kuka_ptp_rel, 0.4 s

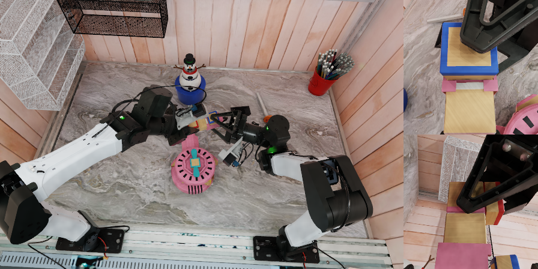R joints 16 94 35 65 -60 -97, 321 -62 219, 24 97 6, -23 0 97, 85. L joints -38 85 69 -24 16 29, 308 -1 216, 40 -67 -62, -91 -34 -22, 31. Camera -91 -30 853, 50 1 -86, 4 -100 2

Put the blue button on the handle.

R: PTP_REL {A1 0.03, A2 -0.12, A3 -0.08, A4 -0.14, A5 0.05, A6 -0.14}
R: GRIP(81.7)
L: GRIP(18.3)
